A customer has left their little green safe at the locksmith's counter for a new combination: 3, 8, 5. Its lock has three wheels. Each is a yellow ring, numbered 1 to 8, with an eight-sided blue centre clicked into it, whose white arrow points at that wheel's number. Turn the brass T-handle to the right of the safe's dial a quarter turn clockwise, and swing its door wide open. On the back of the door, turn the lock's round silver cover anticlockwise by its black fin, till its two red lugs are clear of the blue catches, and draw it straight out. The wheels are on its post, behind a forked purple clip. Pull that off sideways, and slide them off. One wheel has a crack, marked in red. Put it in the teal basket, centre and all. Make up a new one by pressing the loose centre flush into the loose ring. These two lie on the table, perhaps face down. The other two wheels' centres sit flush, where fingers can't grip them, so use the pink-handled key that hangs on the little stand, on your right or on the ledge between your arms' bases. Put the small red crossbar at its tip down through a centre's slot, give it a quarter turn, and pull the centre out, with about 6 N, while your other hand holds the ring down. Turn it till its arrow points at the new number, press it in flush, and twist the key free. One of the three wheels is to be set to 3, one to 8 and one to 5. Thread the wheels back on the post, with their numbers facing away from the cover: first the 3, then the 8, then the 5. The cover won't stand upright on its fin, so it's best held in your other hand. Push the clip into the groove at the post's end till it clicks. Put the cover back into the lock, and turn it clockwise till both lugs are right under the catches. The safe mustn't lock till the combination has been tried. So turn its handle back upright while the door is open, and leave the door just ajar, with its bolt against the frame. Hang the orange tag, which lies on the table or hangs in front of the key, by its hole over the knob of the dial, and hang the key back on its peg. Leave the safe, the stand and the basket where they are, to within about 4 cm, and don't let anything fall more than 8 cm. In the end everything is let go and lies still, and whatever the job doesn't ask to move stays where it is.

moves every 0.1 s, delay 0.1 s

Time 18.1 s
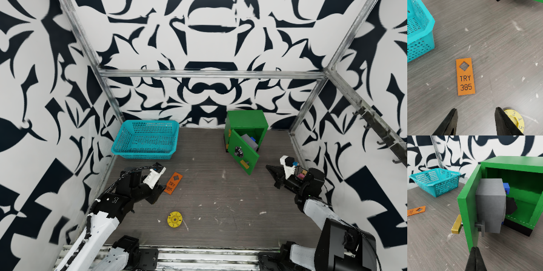C549 R578673353432518571573504568000 L461674329540571558582500443045

R512496509505504495500 L502496500
R512496509505504495500 L501496500
R513496509504504496500 L501496501
R513496509504504496500 L501497501
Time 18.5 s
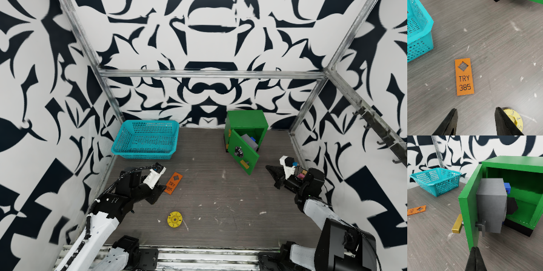C549 R578673353432518571573503568000 L461673328541571558582500442045

R513496509504504496500 L500497501
R513496509505504495500 L500498501
R513496509505504495500 L500497501
R511495509504504496500 L500497501
R509495508504503496500 L500497501
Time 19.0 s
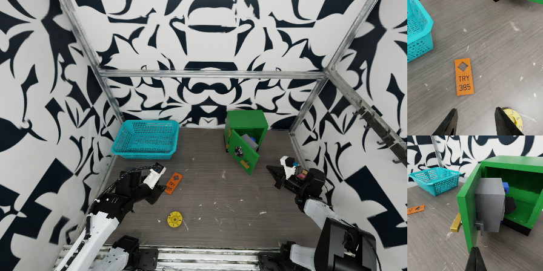C549 R578673353433518572573502568000 L461673328541571557582500442045

R509495508504504497500 L500498501
R509495508504504497500 L500497501
R509495508503504497500 L500498501
R509495508503504497500 L500498501
R509496508503504497500 L500498501
R509496508503504497500 L500498501
R509495508503504497500 L500498501
R509496508503504497500 L500498501
R509496508503504497500
R509495508503504497500
R509496508503504497500
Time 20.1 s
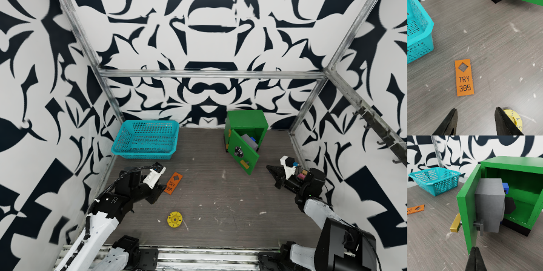C549 R578673353433518572573502568000 L461673329541570558582500442045

R509496508503504497500
R503496517503504497500
R496496527503504497500
R491495535504504497500
R490492539505505497500
R492490538505506497500
